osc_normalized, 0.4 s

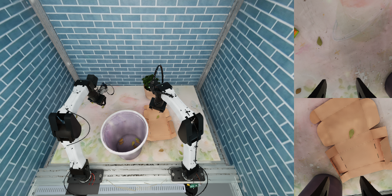R 361 -126 171, 12 7 -99, -32 -94 -10, 48. L 429 263 164, 23 -12 -97, -39 -92 2, 45. Camera -125 -45 883, 64 -2 -77, -1 -100 2

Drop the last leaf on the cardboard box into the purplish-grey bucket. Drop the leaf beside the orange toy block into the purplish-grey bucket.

[0.119, -0.094, -0.248, -0.051, 0.116, -0.168, -0.07, 0.211, 0.144, -0.248, 0.053, 0.087, 0.023, -0.01]
